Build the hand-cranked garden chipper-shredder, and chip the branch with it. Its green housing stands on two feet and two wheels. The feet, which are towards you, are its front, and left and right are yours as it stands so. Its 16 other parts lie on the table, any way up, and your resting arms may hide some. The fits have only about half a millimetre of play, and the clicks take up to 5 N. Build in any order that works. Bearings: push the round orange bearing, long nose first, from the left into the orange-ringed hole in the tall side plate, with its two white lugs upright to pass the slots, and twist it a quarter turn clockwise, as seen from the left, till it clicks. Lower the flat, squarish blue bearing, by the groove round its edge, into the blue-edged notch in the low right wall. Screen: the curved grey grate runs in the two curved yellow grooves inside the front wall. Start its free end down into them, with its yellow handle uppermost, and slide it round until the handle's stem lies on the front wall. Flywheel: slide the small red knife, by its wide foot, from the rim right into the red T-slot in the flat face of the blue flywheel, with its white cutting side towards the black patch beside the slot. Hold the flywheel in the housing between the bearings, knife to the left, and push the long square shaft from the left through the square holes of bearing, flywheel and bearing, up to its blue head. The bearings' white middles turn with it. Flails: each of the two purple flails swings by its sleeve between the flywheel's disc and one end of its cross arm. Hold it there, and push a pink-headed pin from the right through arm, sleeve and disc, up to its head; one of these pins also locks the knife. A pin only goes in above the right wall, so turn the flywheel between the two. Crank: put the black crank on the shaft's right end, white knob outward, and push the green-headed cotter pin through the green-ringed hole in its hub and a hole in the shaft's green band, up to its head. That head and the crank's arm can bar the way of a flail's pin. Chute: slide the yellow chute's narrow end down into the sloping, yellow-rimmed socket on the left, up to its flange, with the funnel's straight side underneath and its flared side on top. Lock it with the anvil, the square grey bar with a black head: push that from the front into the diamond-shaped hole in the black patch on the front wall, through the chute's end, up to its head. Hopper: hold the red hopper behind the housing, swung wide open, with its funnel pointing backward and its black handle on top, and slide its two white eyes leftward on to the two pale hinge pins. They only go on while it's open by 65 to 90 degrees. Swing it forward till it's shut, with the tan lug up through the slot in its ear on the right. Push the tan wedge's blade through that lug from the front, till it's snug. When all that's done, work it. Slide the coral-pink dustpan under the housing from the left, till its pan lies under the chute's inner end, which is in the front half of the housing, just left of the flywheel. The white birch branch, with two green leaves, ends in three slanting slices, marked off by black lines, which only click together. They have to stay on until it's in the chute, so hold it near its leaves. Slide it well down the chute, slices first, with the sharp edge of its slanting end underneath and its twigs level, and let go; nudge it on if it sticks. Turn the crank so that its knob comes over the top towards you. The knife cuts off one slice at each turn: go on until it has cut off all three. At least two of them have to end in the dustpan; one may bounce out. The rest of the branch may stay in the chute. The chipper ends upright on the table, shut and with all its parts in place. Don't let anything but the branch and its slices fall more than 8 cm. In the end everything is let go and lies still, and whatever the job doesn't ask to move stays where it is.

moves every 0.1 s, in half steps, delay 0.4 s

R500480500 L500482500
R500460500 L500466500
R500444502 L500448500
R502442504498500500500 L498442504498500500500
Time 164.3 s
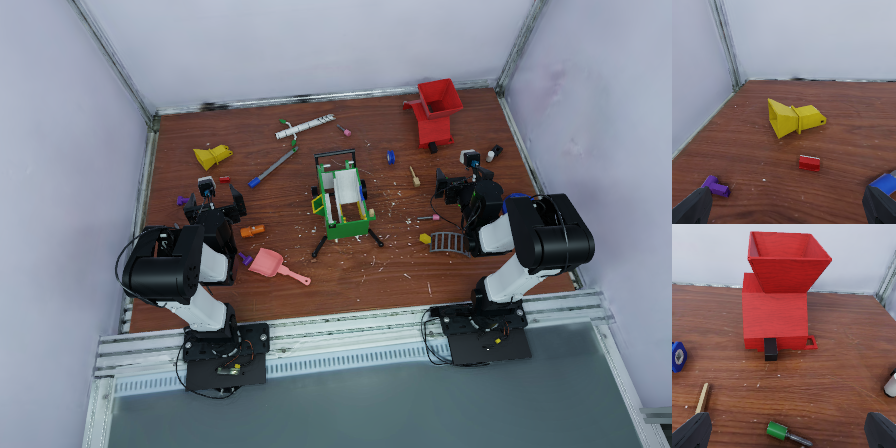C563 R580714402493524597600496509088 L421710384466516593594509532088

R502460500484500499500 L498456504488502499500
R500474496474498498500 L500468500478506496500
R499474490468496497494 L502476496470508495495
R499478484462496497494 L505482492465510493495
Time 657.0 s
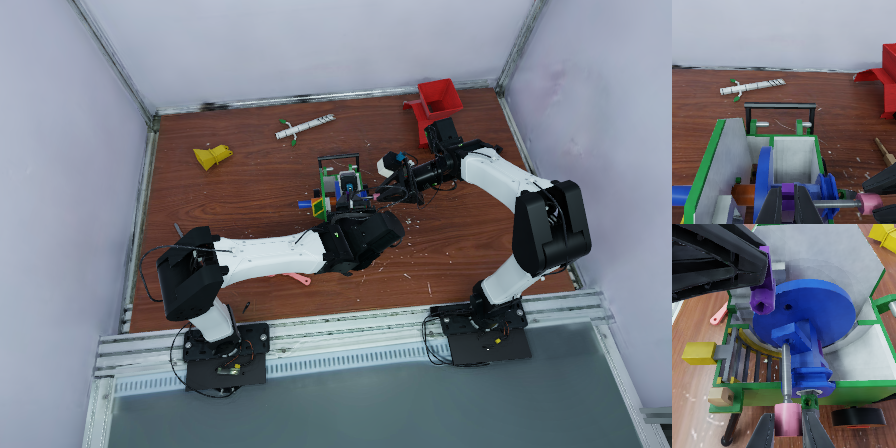C563 R526700371414551491492504600014 L507686367492531595600498510006

hold
hold
hold
hold
hold
hold
hold
hold
R500502502500500498490
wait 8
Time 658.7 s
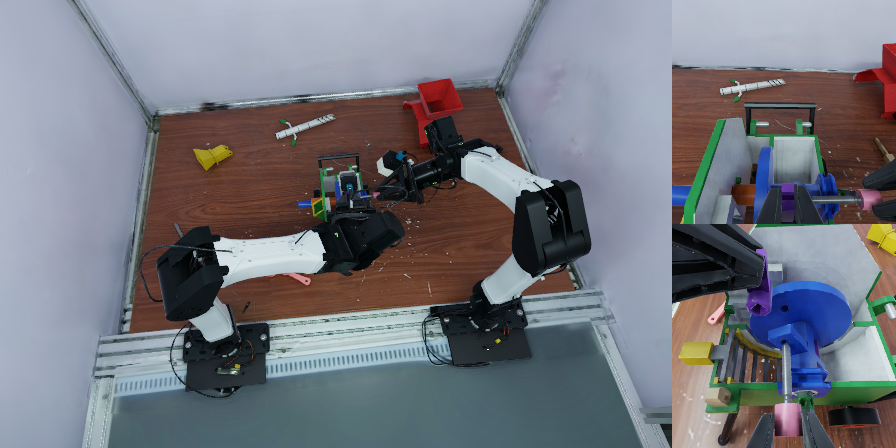C563 R526700371415551492492504600014 L507686367492531595600498510006

R498500500
R496500500
R496500500
R496498502
R496498502
R496498504
R494498503
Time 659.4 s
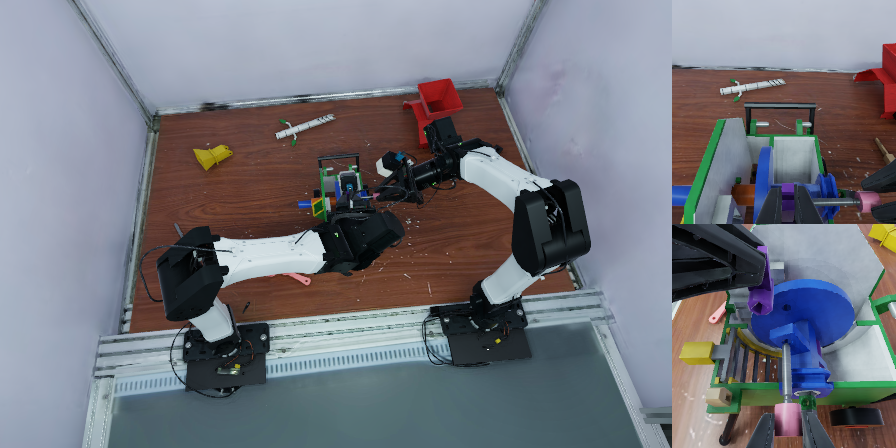C563 R525700371415551491492504600014 L507686367492531595600498510006

R494498503
R494498503
R494498503
R494498501
R494500501
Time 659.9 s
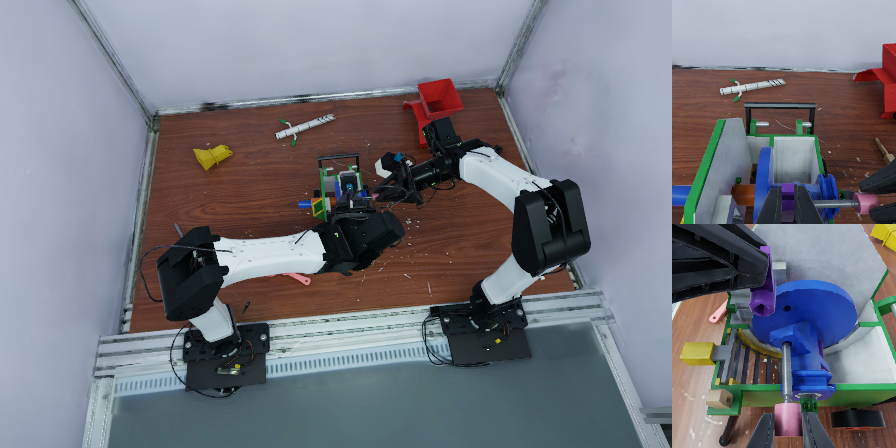C563 R525700371415552491491504600014 L507686367492531595600498510006

R494500501
R496500502
hold
hold
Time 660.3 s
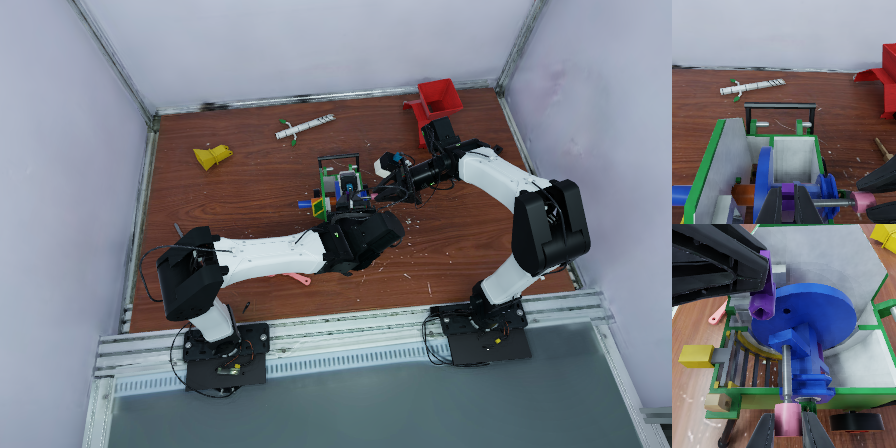C563 R524700371415552491491503600014 L507686367492531595600498510006

hold
L500502498504500502495
L500504496508498505495
L500504498508498503495
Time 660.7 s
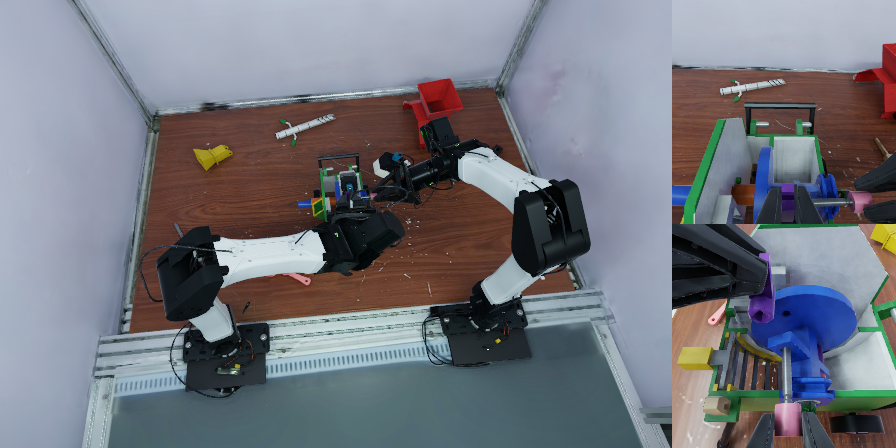C563 R524700371415552491491503600014 L507686367492531595600498510006

L500498504506496501495
L499498508504496500495
L499500508
L501502508
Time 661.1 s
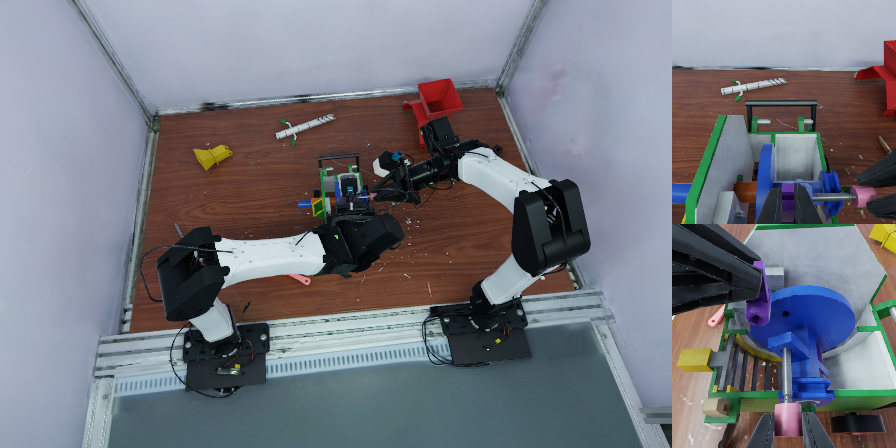C563 R524700371415552491492504600014 L507688366491530595600500509006

L501502508
L501502508
L501504506
L501504506
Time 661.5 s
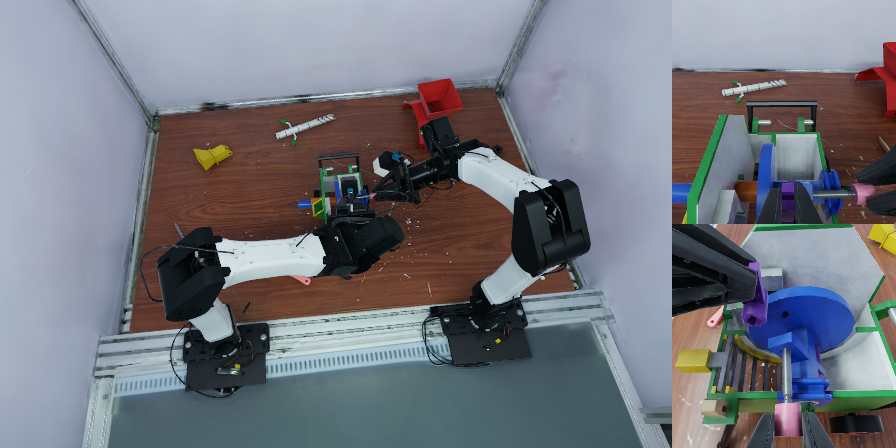C563 R524700371415551491492504600014 L507687366491529595600500509006

L501504506
L499506506
L500506504
L500506504
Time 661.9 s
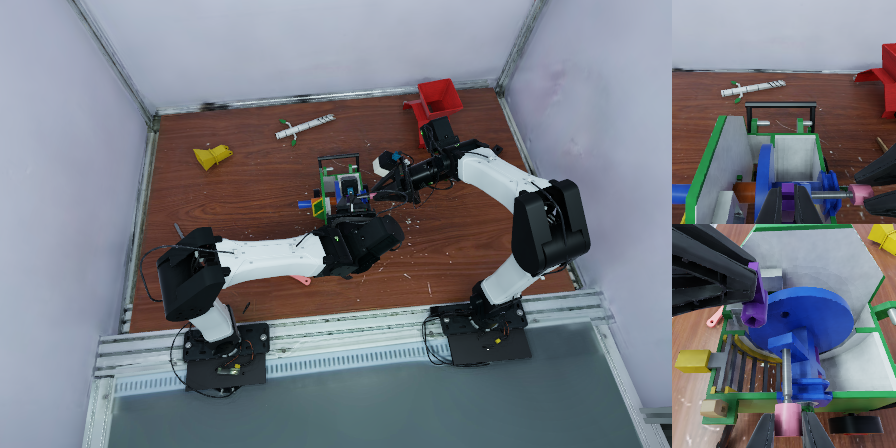C563 R524700371415551491492504600014 L507687366491529595600499509006

L500506504
L500502504
L500500502
hold
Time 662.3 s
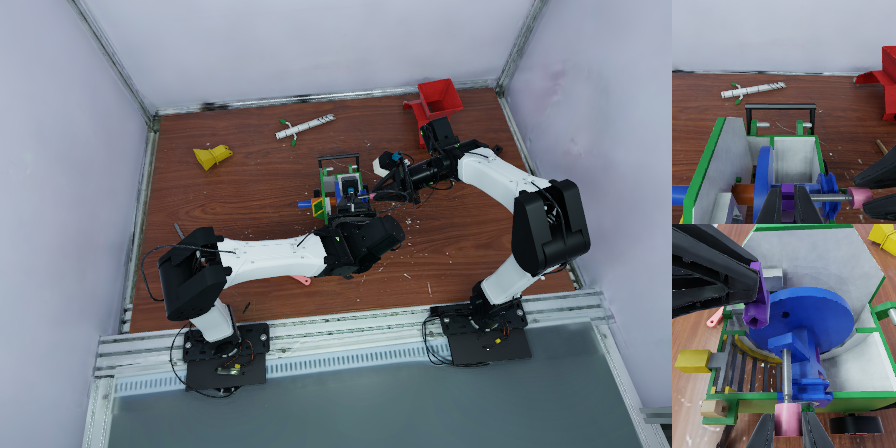C563 R524700371415551491492504600014 L508687366491528595600499510006

hold
hold
L500498504496500498495
L499496508490500497495
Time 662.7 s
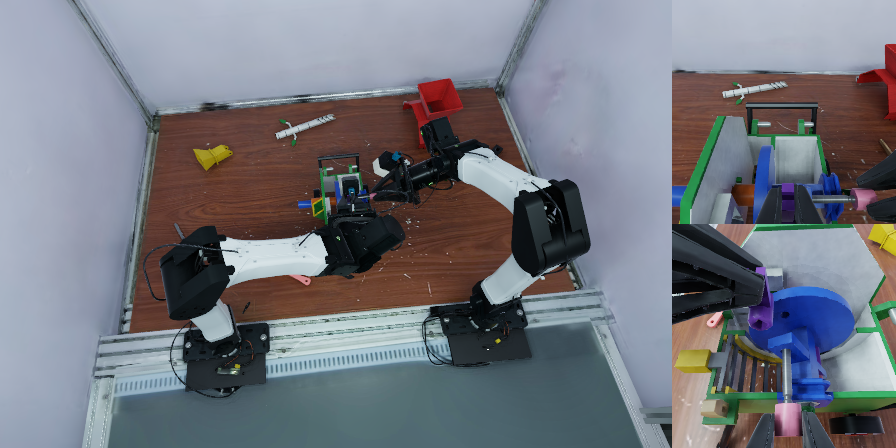C563 R524700371415551491492504600014 L507688367490528595599500510006

L499496508490500497495
L504496504492502495495
L506504497492502495495
L508506497494504495495
L508504497494504495495
L510502497494504495495
L508500497496504496495
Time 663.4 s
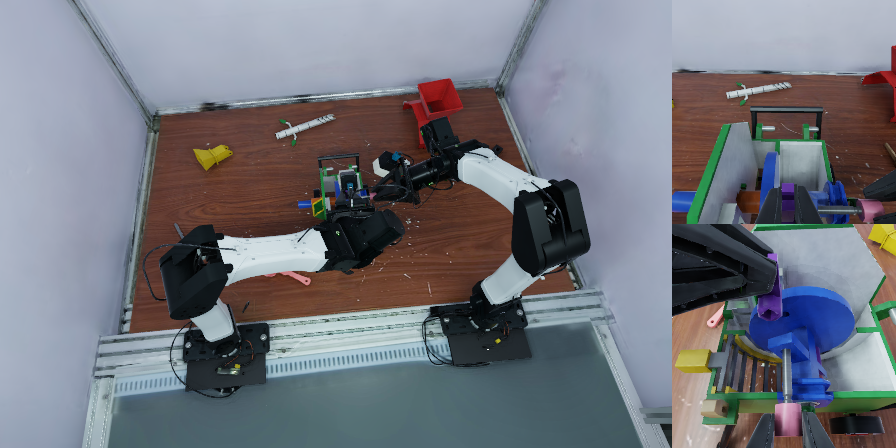C563 R524700371415551491492504600014 L506687368488530595599501512006

L506500499
L504500498
hold
hold
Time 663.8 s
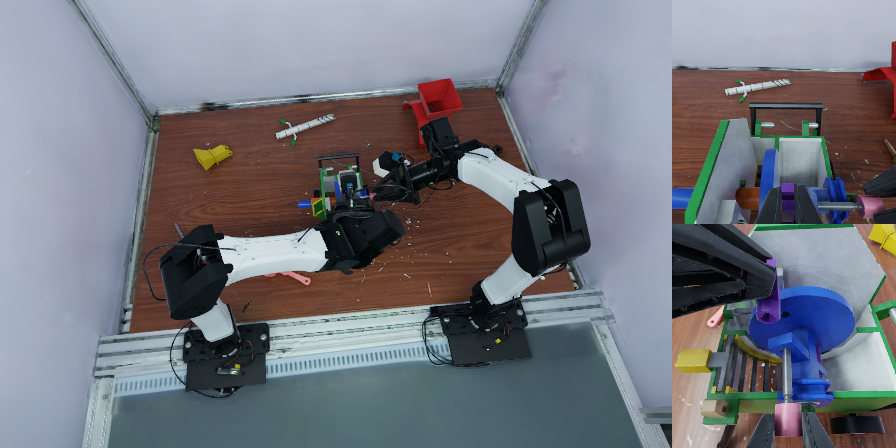C563 R524700371415551491492504600014 L506688368489531594599500512006

hold
L502498498
L504502496
L502502498
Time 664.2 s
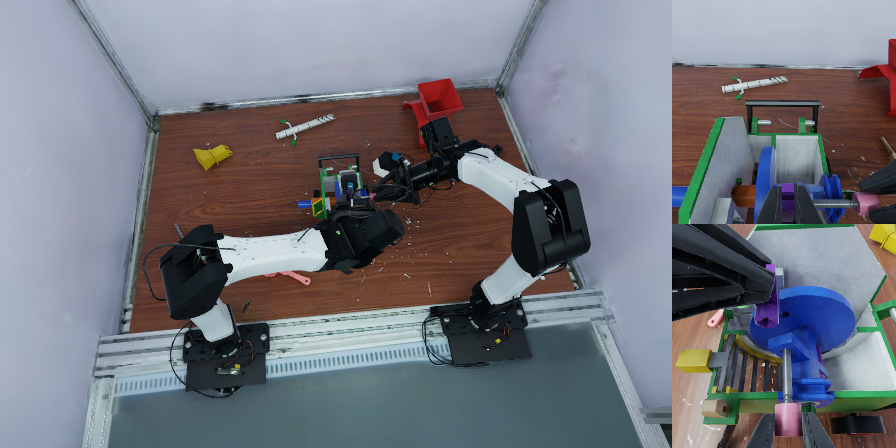C563 R524700371415551491492504600014 L507688368490532594599499511006

L500504502
L498506504
L498508504
L498512504
L496516502
L494518501
L494520503499500506495
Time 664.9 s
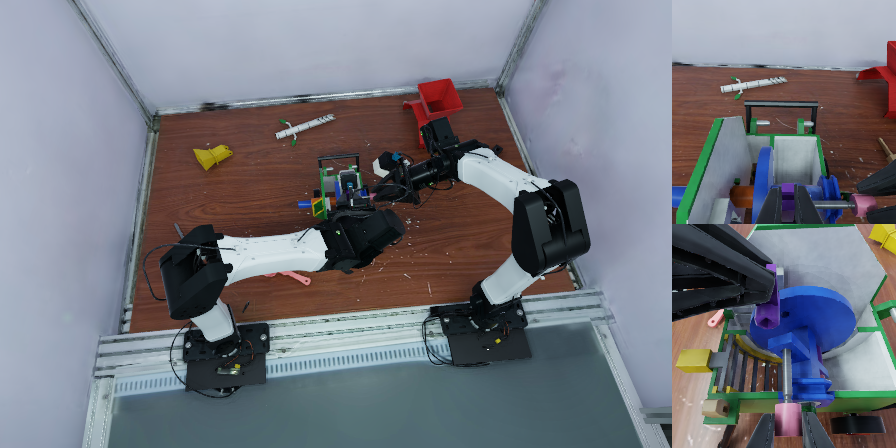C563 R524700371415551491492504600014 L507688368491532594599498511006

L494520503499500506495
L493520505499500506495
L493522505499500508495
L493522505499500508495
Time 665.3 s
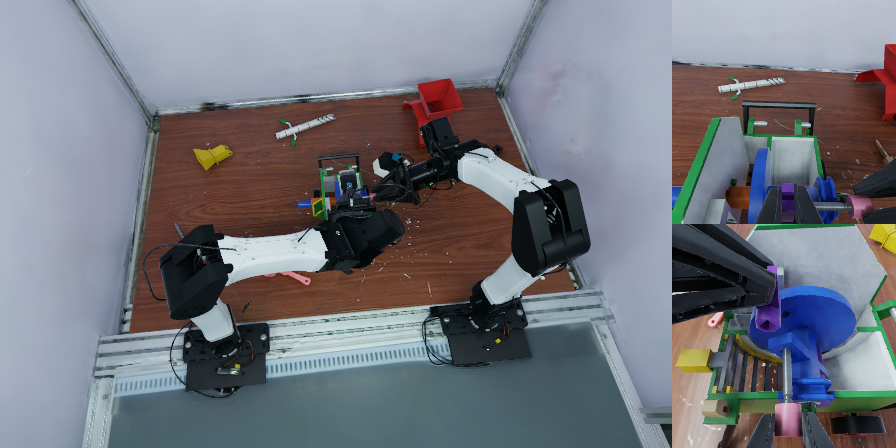C563 R524700371415551491492504600014 L508688368491532594599496511006

L493522505499500508495
L491524507499500508495
L491524507499498506495
L491524507497498506495
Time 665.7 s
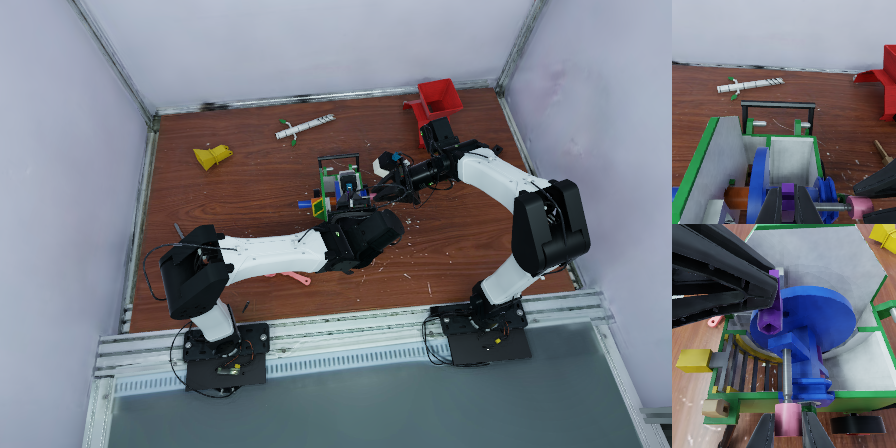C563 R524700371415551491492504600014 L508688369492531595599496510006

L493522505497500506495
L493522505497500506495
L493522505499500506495
L493524505497500506495
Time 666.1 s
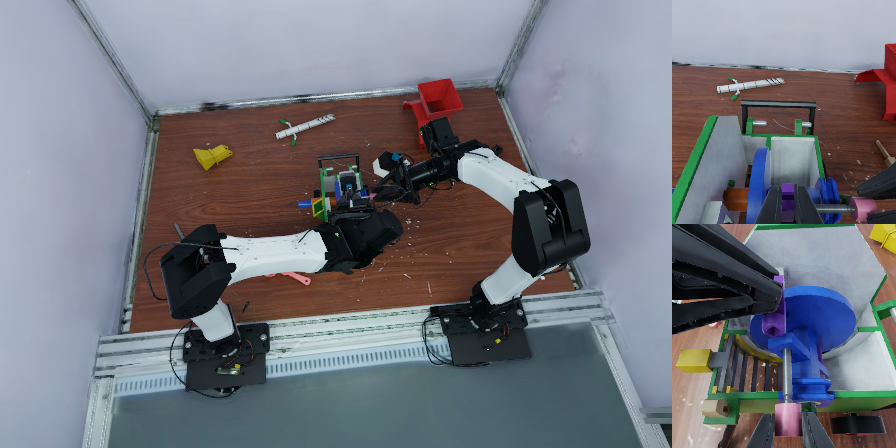C563 R524700371415551491492504600014 L508690369491531595599496510006

L491526507497500508495
L491528507497498508495
L491530507497500510495
L489532507497500510495
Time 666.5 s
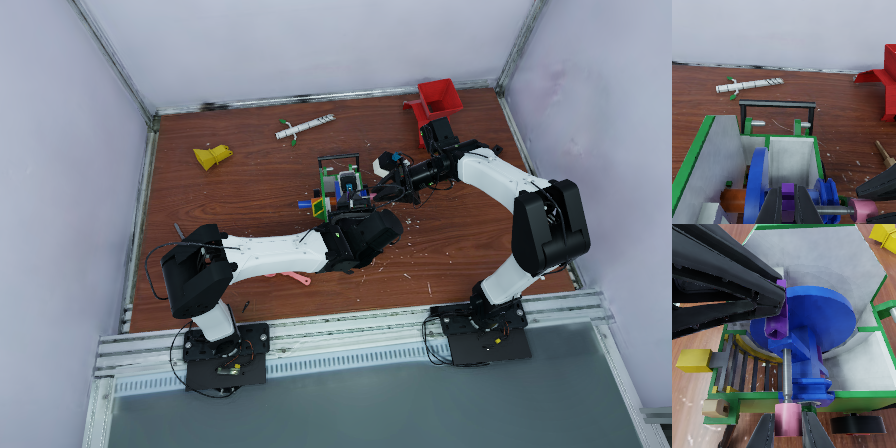C563 R524700371415551491492504600014 L508690369492530595599495510006

L489534507495500510495
L489534507495500510495
L489534505493500511495
L489534505493500511495
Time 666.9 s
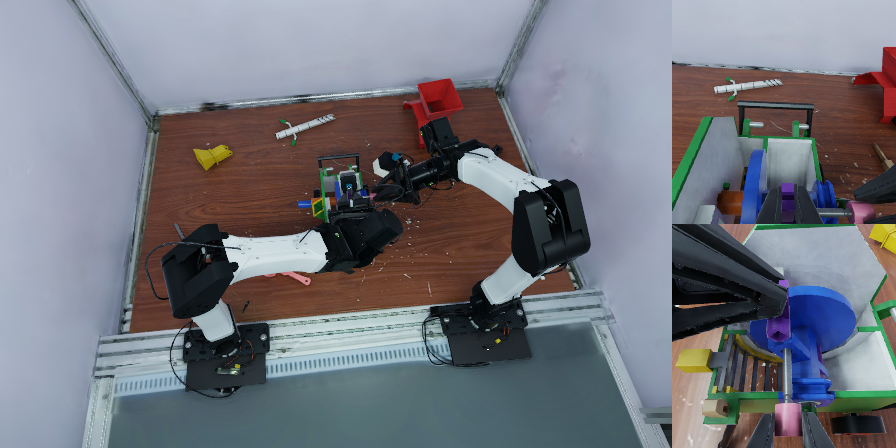C563 R524700371415551491492504600014 L508689370492529595599494510006

L488534505493500511495
L489534505493500511495
L489534505493500511495
L490534503493500511495
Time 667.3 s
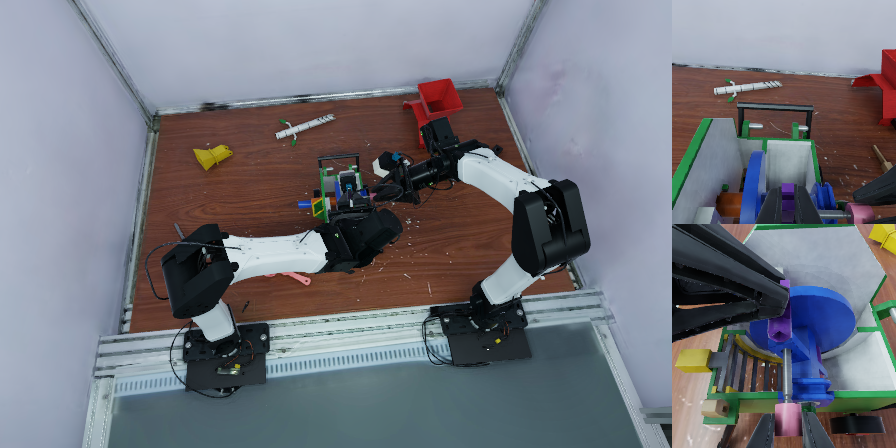C563 R524700371415551491492504600014 L508689370492529595599494510006

L490534503493500511495
L490534503493500511495
L490534501493500511495
L490534501493500511495
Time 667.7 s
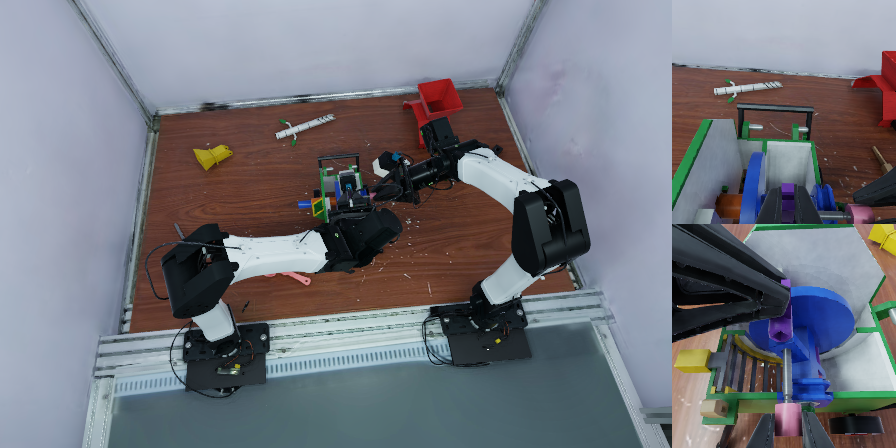C563 R523700371415551491492504600014 L508689370492529596599493511006

L490534503493500511495
L492526497493502513495
L493518491493502513495
L493512489493502513495
L493504485493502513495
L493496483493502511495
L494488481493500509495
L495488484495500508495
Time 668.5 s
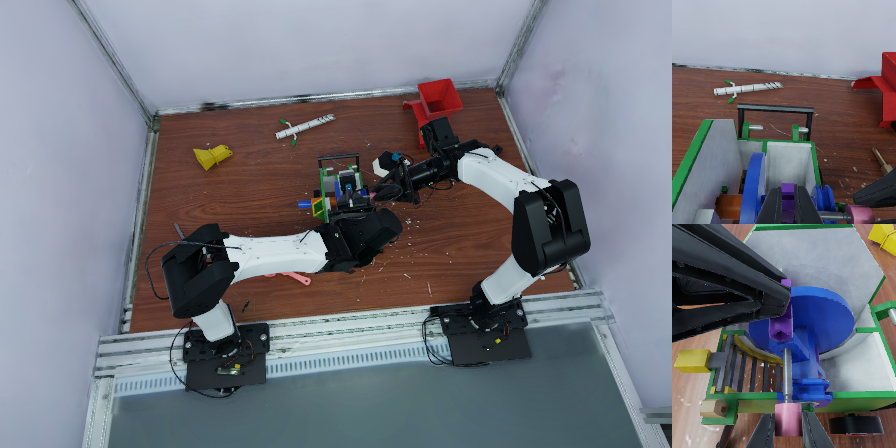C563 R523700371415551491492504600014 L508689370492528596599493511006

L497488488
L499486490
L501482492
L501480492
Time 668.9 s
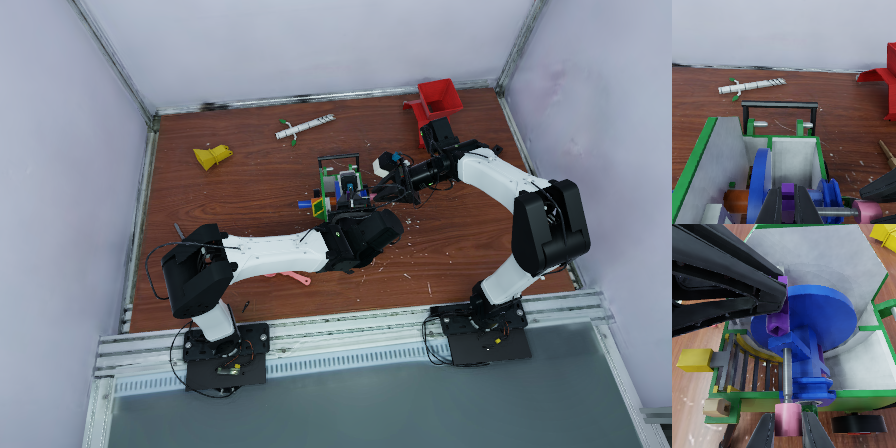C563 R524700371415552491492505600014 L507690369490531594599499511006

L501480492
L501480494
L500480496
L500480498505498494495
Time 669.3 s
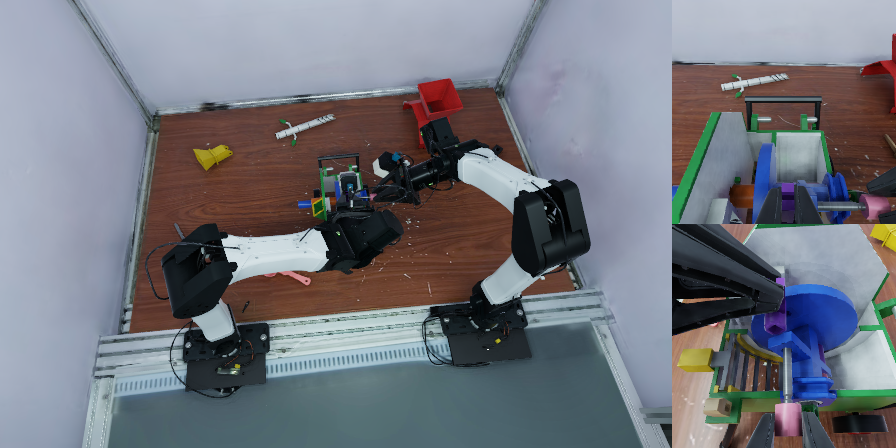C563 R524700371415552491492505600014 L507690369490533594599501511006

L500482500505498494495
L498484500505498494495
L498488502
L500492500
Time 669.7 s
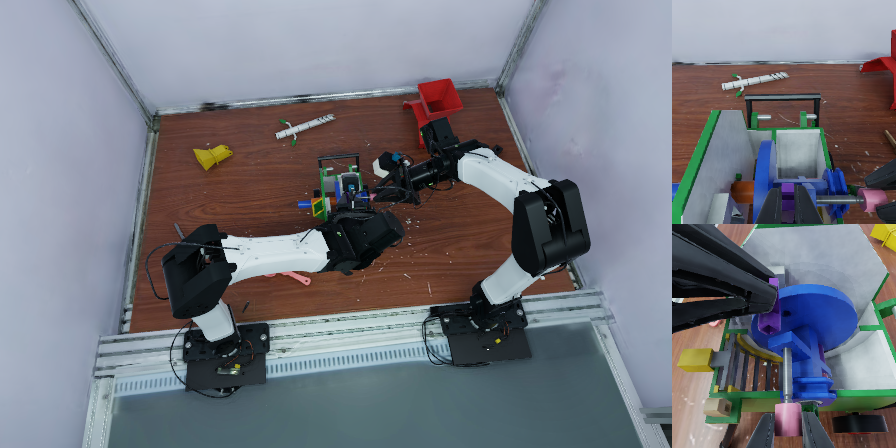C563 R524700371415552491492505600014 L507690368490533594599502510006

hold
hold
hold
L504500498504502498495
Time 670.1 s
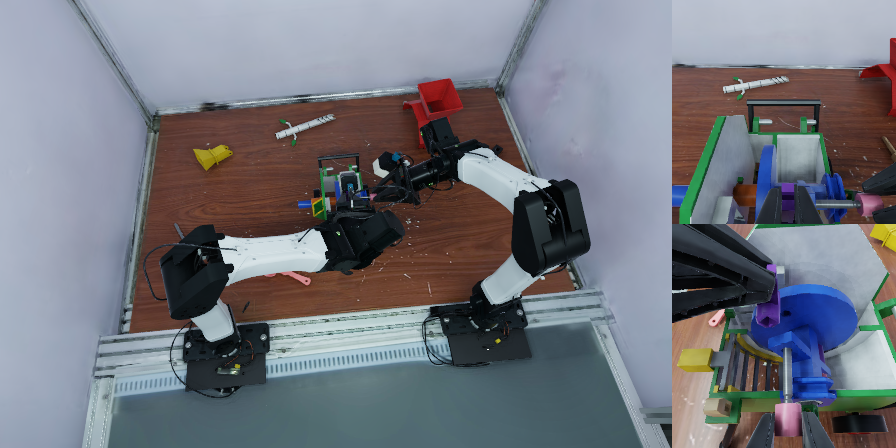C563 R524700371415552491492505600014 L507688368490532594599500511006

L504498496506502499495
L502502496
L498506496
L494510497
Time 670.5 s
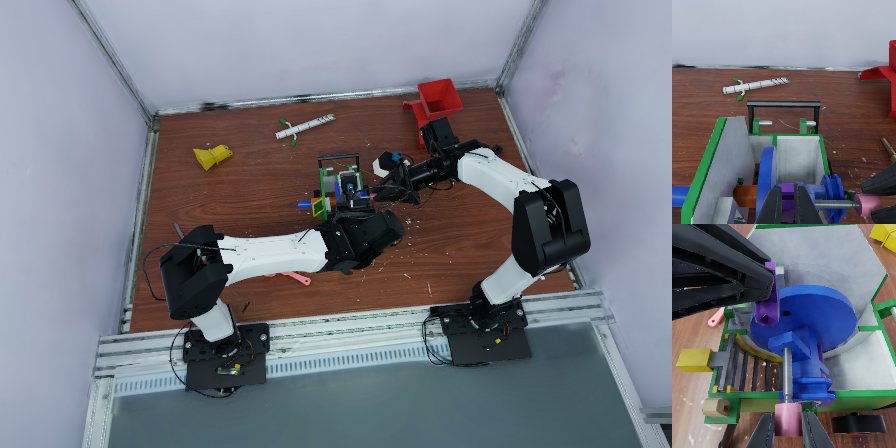C563 R524700371415551491492504600014 L507688368490531595599499511006

L494512497499500506495
L494512497499500508495
L492514497497500508495
L494512497497500508495
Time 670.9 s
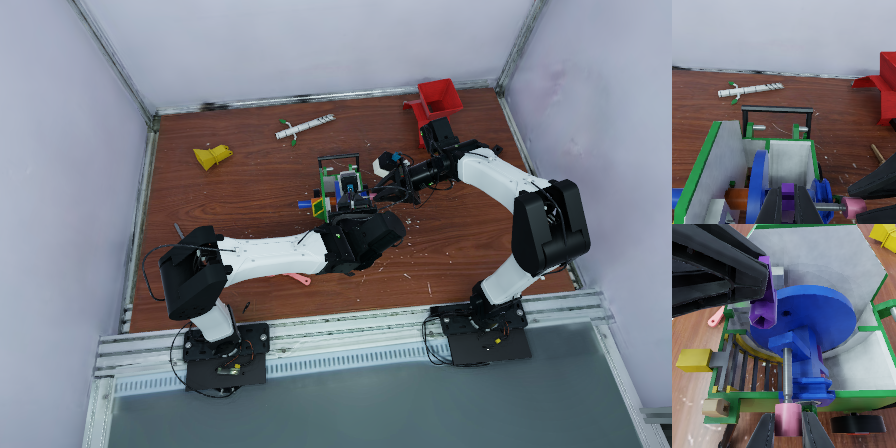C563 R524700371415551491492504600014 L508686368491529595599495511006

L496510500497500506495
L496508500
L496508500
L498506500
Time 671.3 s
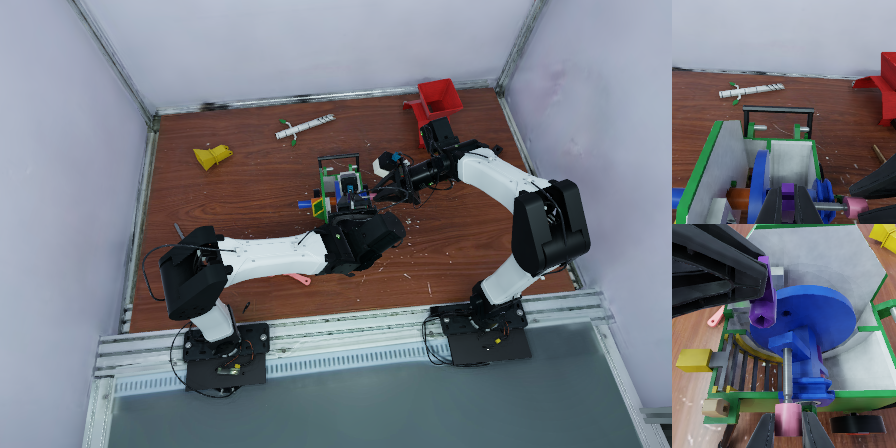C563 R524700371415551491492504600014 L508686367491528596599496511006

L500504500
hold
hold
hold
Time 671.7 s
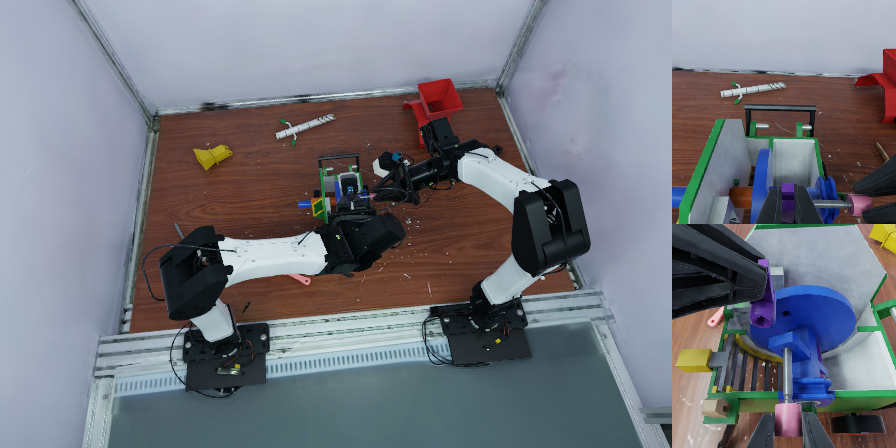C563 R524700371415551491492504600014 L507687367490529595599498511006

hold
L499504506498500500495
L497506510494500499495
L497508510
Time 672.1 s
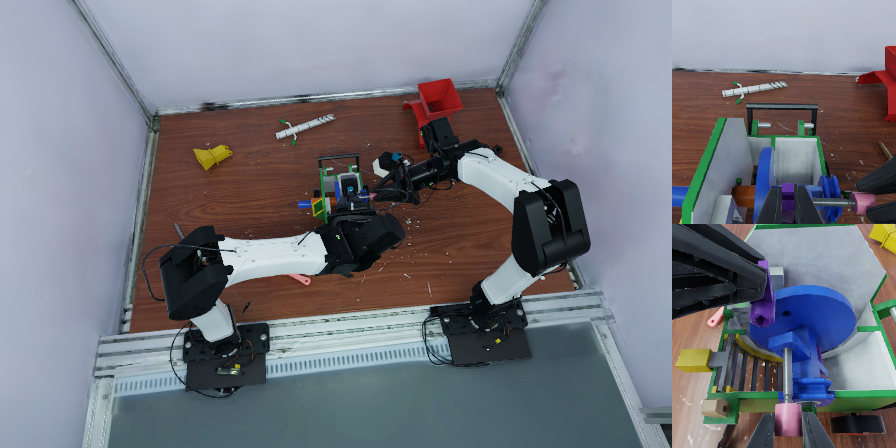C563 R524700371415551491492504600014 L507688367490529595599499511006

L499510508
L503510508
L503510508
L503512508
L503514508
L503516508
L503516508
